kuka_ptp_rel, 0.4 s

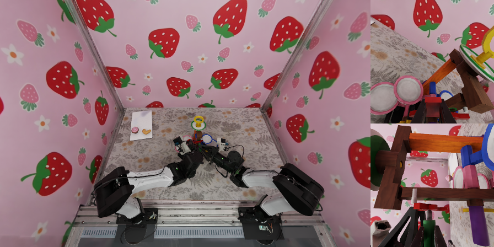R joints 41 84 22 60 -10 87, 287 -22 184, 64 77 -3, 1 -5 -100, 13. L joints -61 85 46 17 -56 -53, 306 40 206, 98 -6 -21, 7 -83 55, 17. Camera -118 62 886, 63 0 -78, -1 -100 -1

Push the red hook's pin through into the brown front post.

R: PTP_REL {A1 0.07, A2 0.21, A3 0.11, A4 0.09, A5 0.07, A6 0.00}
R: GRIP(0.0)
L: PTP_REL {A1 -0.02, A2 0.01, A3 0.10, A4 -0.14, A5 -0.02, A6 -0.01}
L: GRIP(0.0)
